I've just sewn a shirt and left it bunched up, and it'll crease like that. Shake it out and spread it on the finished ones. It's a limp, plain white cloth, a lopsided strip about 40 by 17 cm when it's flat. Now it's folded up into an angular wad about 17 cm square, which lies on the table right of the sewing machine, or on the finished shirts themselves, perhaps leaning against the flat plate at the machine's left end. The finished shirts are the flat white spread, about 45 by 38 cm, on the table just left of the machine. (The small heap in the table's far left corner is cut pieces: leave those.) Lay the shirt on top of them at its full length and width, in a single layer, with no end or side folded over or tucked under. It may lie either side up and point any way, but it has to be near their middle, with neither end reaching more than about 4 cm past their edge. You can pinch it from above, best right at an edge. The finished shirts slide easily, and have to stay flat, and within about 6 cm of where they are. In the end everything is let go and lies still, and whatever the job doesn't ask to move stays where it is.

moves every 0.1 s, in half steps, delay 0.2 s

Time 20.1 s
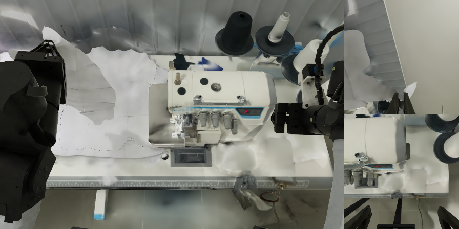C563 R571645322504589545600497498093 L446594330485516598521404519008

L495538432494492500492
L495550434492492500492
L489552435492490500492
L482556455494488500492
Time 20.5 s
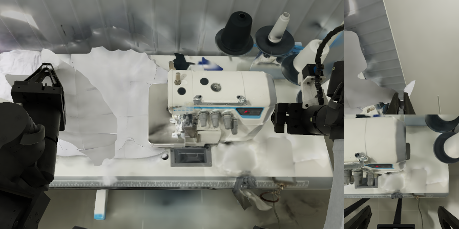C563 R571645322504589545600497498093 L448596318487515598522404517008

L483560473492488500492
L486566501490488500492
L491560518492492500492
L492554540492492500492
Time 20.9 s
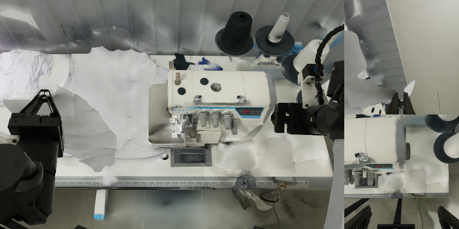C563 R571645322504589545600497498093 L447602311485516598521404518008

L493546558494494498492
L497538574494498496492
L504542586492502498492
L508542590492504498492
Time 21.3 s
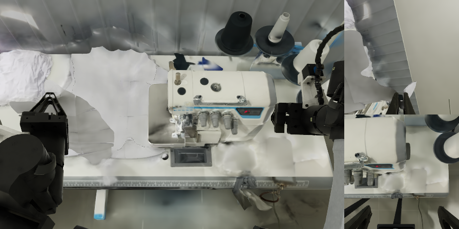C563 R571645322504589545600497498093 L445609318480520596521405525008

L510540589494506498492
L508536584494504498492
L504534582496504498492
L502536580494504500492
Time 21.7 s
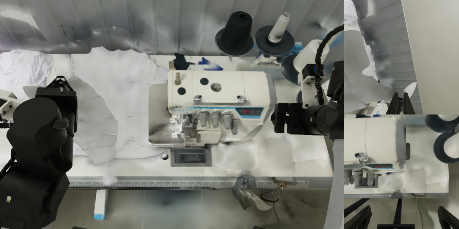C563 R571645322504589545600497498093 L446616332481527594520407531008

L500538580492502500492
L501532570492502500492
L499524560494500500492
L498510550498500500492
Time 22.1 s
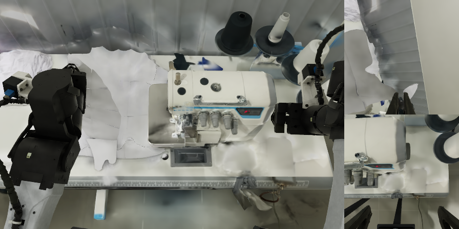C563 R571645322504589545600497498093 L446625346482536592520410539008

L497496530
L495496524502500500492
L495498522
L495500524500498500492
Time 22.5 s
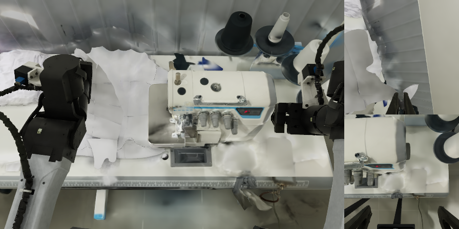C563 R571645322504589545600497498093 L447628352483539590520412542009

L497504524
L497502522
L495502518500498500492
L495502518
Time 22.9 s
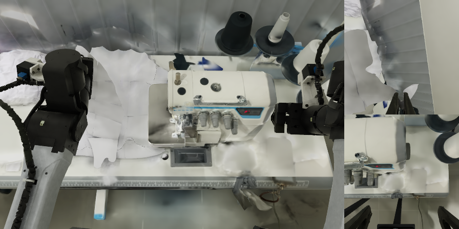C563 R571645322504589545600497498093 L447630355483541590520412543009

L493500518500498500492
L493500512
L494496508
L494496504
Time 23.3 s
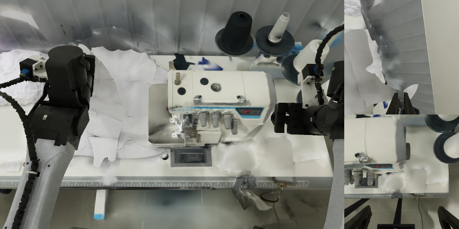C563 R571645322504589545600497498093 L447631358483542589520413545009

L494496502
L494496502
L494496502
L496496502
L496496502
L498496502
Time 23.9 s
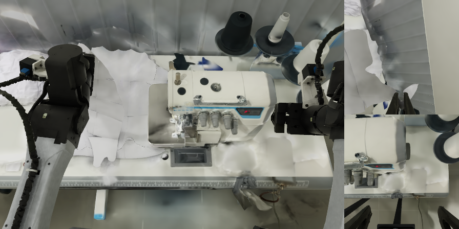C563 R571645322504589545600497498093 L446631358483542589520413544009

hold
hold
hold
hold
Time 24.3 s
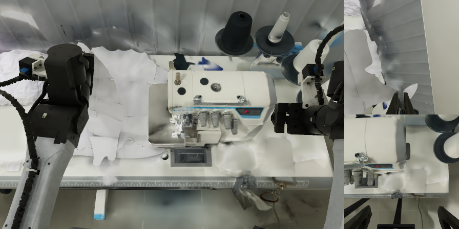C563 R571645322504589545600497498093 L446630358483541590520412544009

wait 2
L499514526496500500492
L498528554492500500492
L497534564492500500492
L501548566490502500492
L503550560492502500492
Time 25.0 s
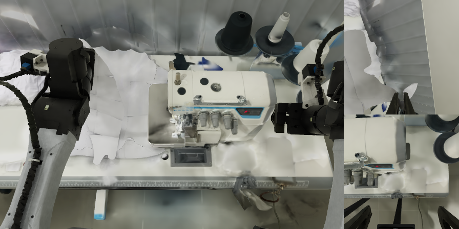C563 R571645322504589545600497498093 L446633365482543588519414546009

L505542558494504500492
L506550556494504500492
L504556556494504500492
L504564556494504500492
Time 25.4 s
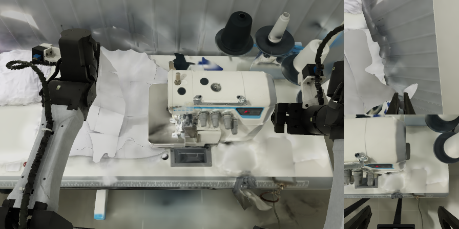C563 R571645322504589545600497498093 L446642375481548586519416551009

L504546542
L506546542496504498492
L504550544494504500492
L504562552492504500492
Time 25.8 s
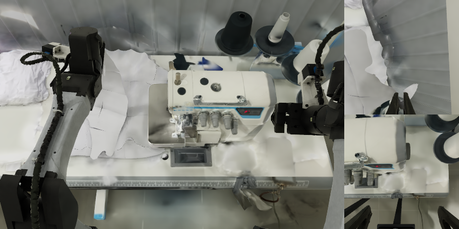C563 R571645322504589545600497498093 L445651382481551584519418554009

L504578554490504500492
L506584552488504499492
L504578550490504500492
L504574552492504498492
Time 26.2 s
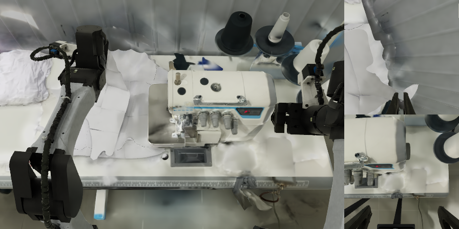C563 R571645322504589545600497498093 L445661391481554582519420557008

L504574552492502498492
L504574548492502498492
L504578548492504500492
L504584546490504500492
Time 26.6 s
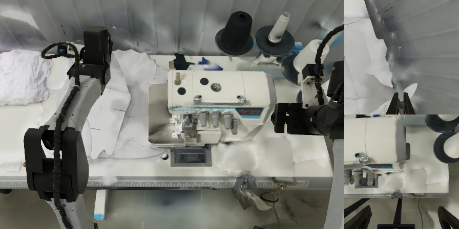C563 R571645322504589545600497498093 L445672400481556581519421559008

L504582540490504500492
L502588540486502499492
L502590542486502499492
L501572534488502497492
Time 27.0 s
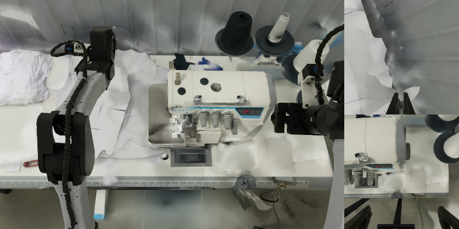C563 R571645322504589545600497498093 L446681408482557580520422560008

L501576534488502497492
L504578538488502497492
L505566530488504497492
L507578526484504497492
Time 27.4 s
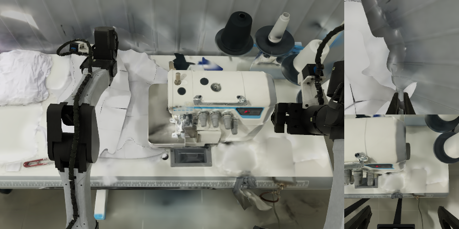C563 R571645322504589545600497498093 L445689417481557580519422560008

L507578522482504499492
L507576522484504499492
L509582514480504497492
L508580504480504497492
